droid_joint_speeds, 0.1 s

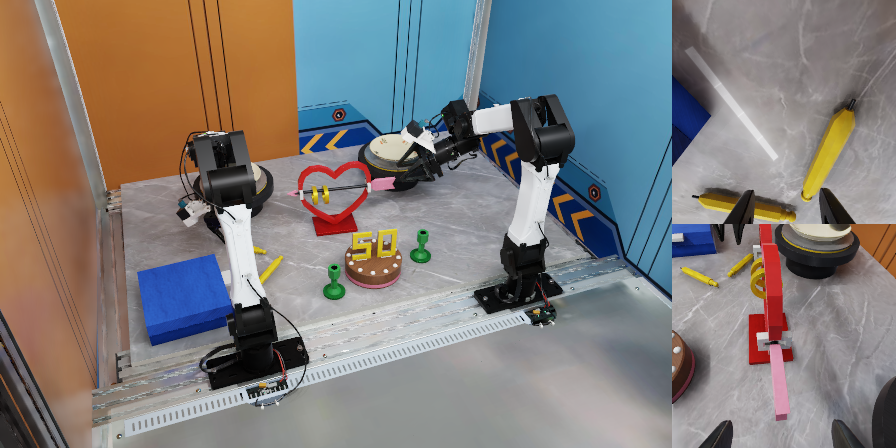R joints 0 92 63 -31 -57 -62, 356 -166 154, 26 83 -49, 96 -27 6, 60. L joints -1 113 87 -69 5 -63, 347 287 62, -9 -9 -99, 88 -47 -4, 41. Camera -760 404 920, 75 -26 -60, -33 -94 0

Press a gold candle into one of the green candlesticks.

[0.00, 0.00, 0.00, 0.00, 0.00, 0.00, 0.37, 0.07, 0.23, 0.28, -0.06, 0.22, 0.30, 0.58]
